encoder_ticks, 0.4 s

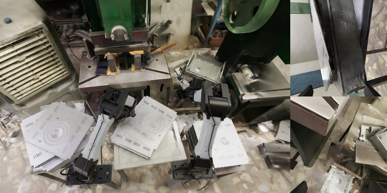R joints -9 125 61 22 -19 -37, 507 -280 -1, 74 20 -64, 46 -85 27, 84. L joints -26 159 96 -83 -54 -62, 319 246 -57, -7 94 -33, 4 -32 -94, 68. Camera -123 0 880, 54 -3 -84, -4 -100 1
1943,3467,2737,2298,1835,1626,84,1752,3854,3139,1101,1433,1339,68

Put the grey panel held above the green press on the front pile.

1984,3484,2800,2182,1918,1829,84,1752,3854,3139,1101,1433,1339,68
